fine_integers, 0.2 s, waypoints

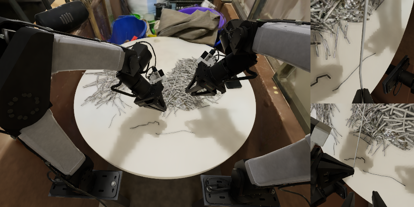R 264 -94 157, 6 60 -80, 1 -80 -60, 24. L 239 -1 94, -15 -63 -76, -23 -72 65, 4. Camera -84 -2 549, 60 5 -80, 5 -100 -3
26419,-9385,15681,-24948,169,-822,2443,23850,-124,9424,24084,-3547,-793,379

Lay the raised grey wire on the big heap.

27493,-3353,13887,-22146,86,102,2382,24391,876,12738,22001,-323,-219,0
